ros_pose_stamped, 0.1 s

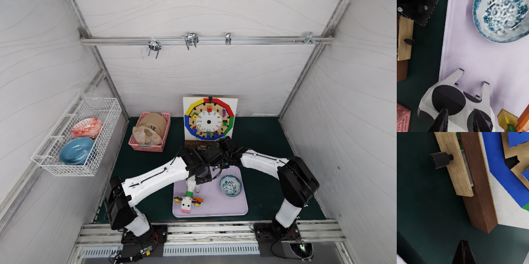R 389 -93 88, 65 5 -76, 73 -35 59, 0. L 213 30 186, 32 -16 -93, -94 -20 -29, 25. Camera -121 64 881, 64 -1 -77, -2 -100 0
right_pose: {position: {x: 0.3894, y: -0.0935, z: 0.0882}, orientation: {x: 0.766, y: 0.543, z: 0.297, w: 0.176}}
right_gripper: {position: 0.0000}
left_pose: {position: {x: 0.2127, y: 0.0303, z: 0.1864}, orientation: {x: -0.754, y: 0.630, z: -0.180, w: 0.042}}
left_gripper: {position: 0.0251}

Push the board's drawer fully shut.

right_pose: {position: {x: 0.4214, y: -0.0543, z: 0.0490}, orientation: {x: 0.693, y: 0.634, z: 0.235, w: 0.252}}
left_pose: {position: {x: 0.2495, y: 0.0780, z: 0.2175}, orientation: {x: -0.816, y: 0.529, z: -0.234, w: -0.008}}
left_gripper: {position: 0.0259}
